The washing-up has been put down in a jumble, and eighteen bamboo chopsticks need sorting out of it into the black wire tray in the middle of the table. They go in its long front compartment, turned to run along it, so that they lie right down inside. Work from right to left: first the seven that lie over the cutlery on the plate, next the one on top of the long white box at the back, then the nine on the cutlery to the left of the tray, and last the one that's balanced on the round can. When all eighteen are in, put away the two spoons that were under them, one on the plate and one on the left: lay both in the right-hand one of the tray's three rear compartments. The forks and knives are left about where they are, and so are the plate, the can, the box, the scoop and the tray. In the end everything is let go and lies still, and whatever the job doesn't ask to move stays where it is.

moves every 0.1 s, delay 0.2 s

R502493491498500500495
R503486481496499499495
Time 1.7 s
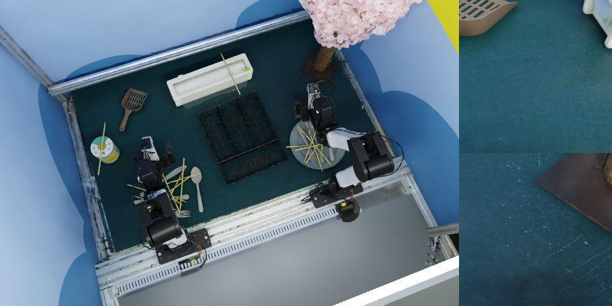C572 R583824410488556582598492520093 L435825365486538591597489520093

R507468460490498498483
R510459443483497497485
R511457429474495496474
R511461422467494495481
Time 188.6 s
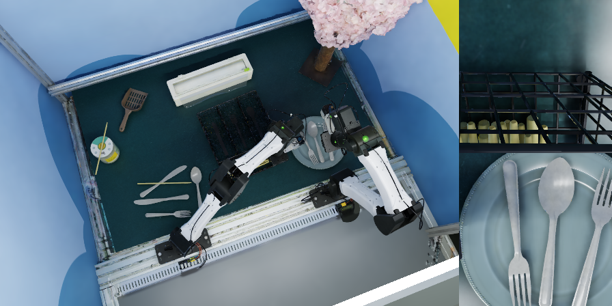C572 R589793359486593534594502535023 L547837353498600503542503409005

hold
hold
L500491500
L500482500
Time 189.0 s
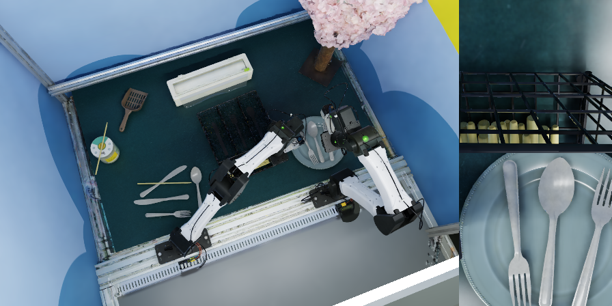C572 R589793359486593534594502535023 L547837353498600503542503409015

L498461500
L495443499501501499500
L476444491500503500500
L456453482498505502500
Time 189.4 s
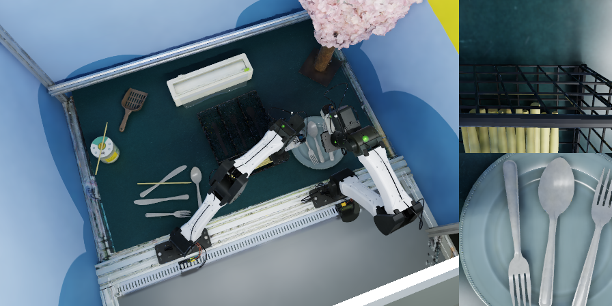C572 R589793359486593534594502535023 L548831354500600504542504409015

L433468473497507503500
L424469476501508499500
L422472481505509495500
L428477487507510493500
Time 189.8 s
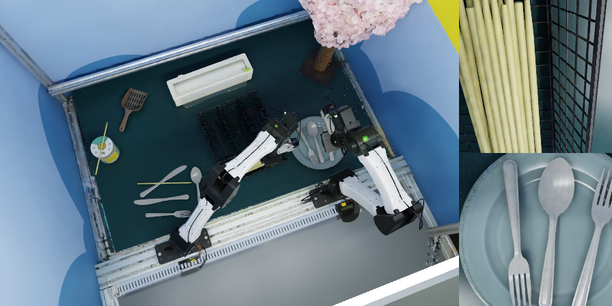C572 R589793359486593534594502535023 L534823345494600498536500407015

L432482488507512493500
L432487487507513494500
L430489484506514495500
L429488482506515496500
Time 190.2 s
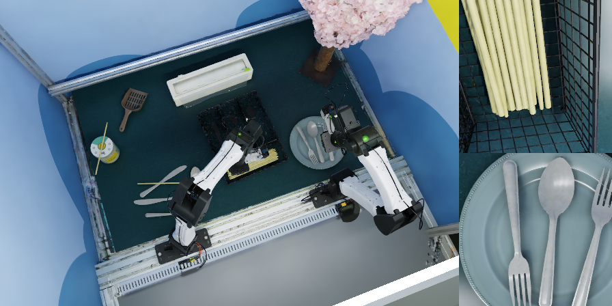C572 R589793359486593534594502535023 L507819337495600498530500405015

L429488482505515497500
L428489480505516497500
L428491478504515498500
L429492476503515499500
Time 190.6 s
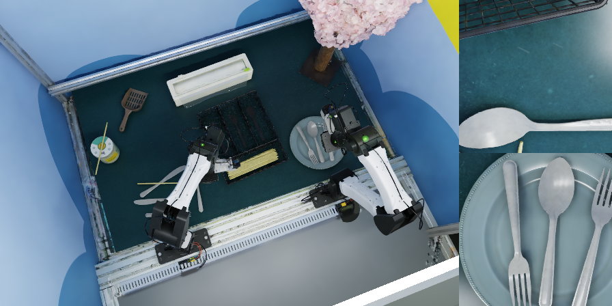C572 R589793359486593534594502535023 L482817330498600500521501402015

L446493480502514499500
L461494483501513499500
L481495488501511499500
L493495492501509499500
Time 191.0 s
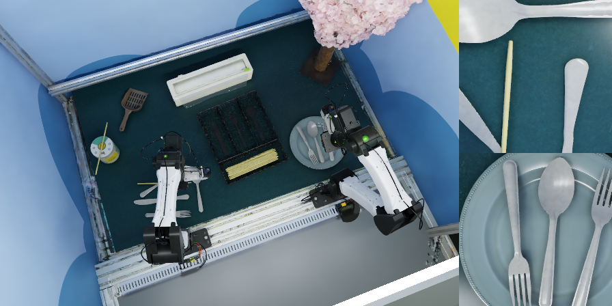C572 R589793359486593534594502535023 L459816324499600503515503401015

L499495494501505499500
L500495495
L500495495
L500495495
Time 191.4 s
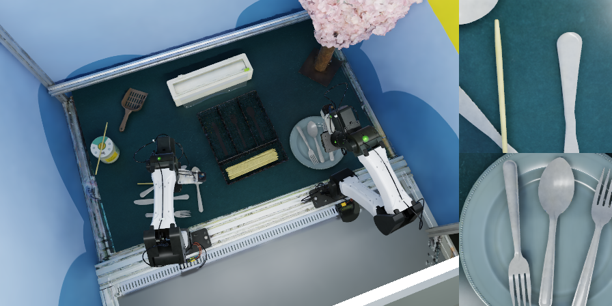C572 R589793359486593534594502535023 L457816323499600503506503400015

L500496495
L501497496
L501499498
hold
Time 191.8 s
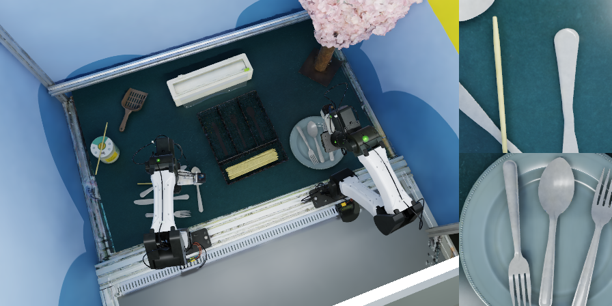C572 R589793359486593534594502535023 L456815322499600504506504400015

hold
hold
hold
hold
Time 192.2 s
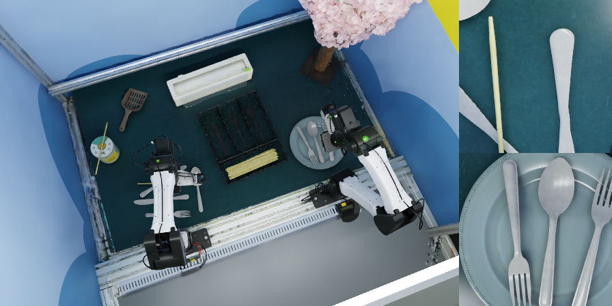C572 R589793359486593534594502535023 L456815321499600503506503400015

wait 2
L497510506
L493520511
L487543521500501501500
L481560531
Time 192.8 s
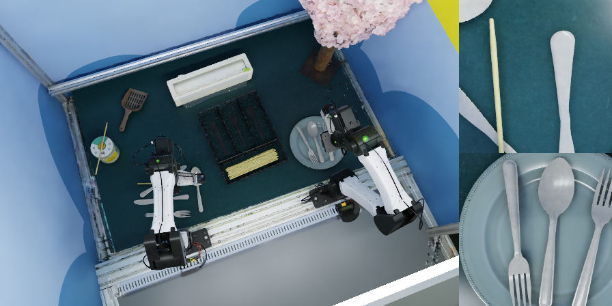C572 R589793359486593534594502535023 L456816321500600503507503400015

L484558529503502502500
L488547526506502503500
L493524522508502504500
L494510518507502503500
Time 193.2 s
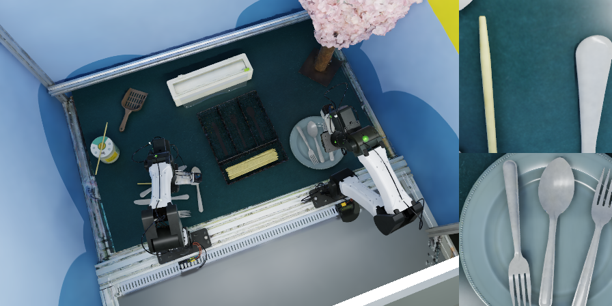C572 R589793359486593534594502535023 L452833324501600497507497400015

L495504513505501503500
L496503507502501503500
L497503504
L497503503
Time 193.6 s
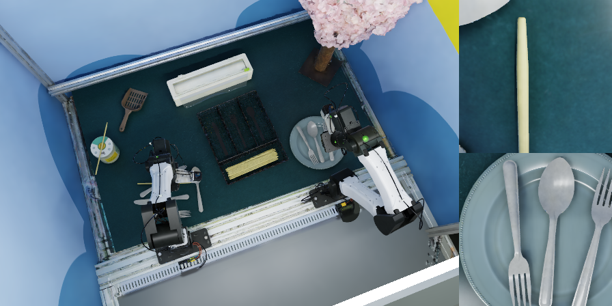C572 R589793359486593534594502535023 L452837328500600502507502400015

L498503502
L498502501
hold
hold
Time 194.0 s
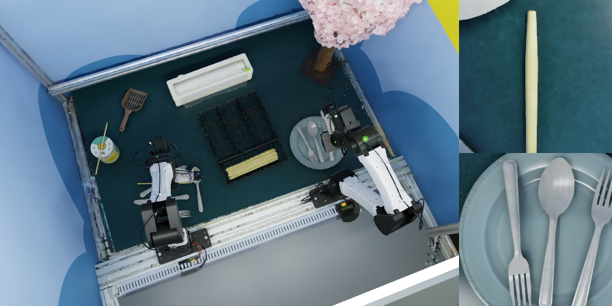C572 R589793359486593534594502535023 L451837329499600503507503400015

hold
hold
hold
L501504499
